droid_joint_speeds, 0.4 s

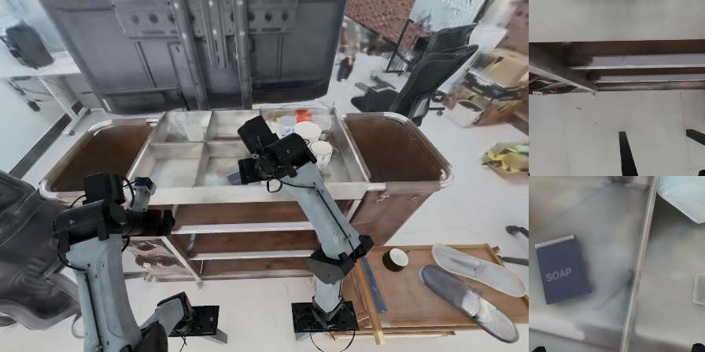R joints 37 102 137 -90 13 21, 325 -31 492, 59 16 -79, 22 -98 -4, 83. L joints 21 63 91 -91 10 19, 197 271 426, 48 -1 -88, -2 -100 0, 94. Camera -107 -41 958, 66 0 -75, -2 -100 -2

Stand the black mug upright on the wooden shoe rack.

[0.25, 0.12, 0.22, -0.02, 0.11, 0.01, 0.15, 0.00, 0.00, 0.00, 0.00, 0.00, 0.00, 0.00]
